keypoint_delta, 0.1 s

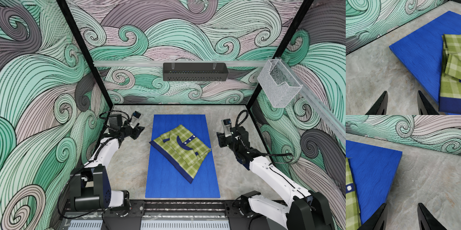R 273 708 476, -16 51 85, 97 -7 23, 42. L -190 707 522, 47 55 69, 80 7 -60, 42. Camera 899, 0 76 65, 100 0 0

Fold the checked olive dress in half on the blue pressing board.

R468493480506504500497503498 L531494511525500458555497475
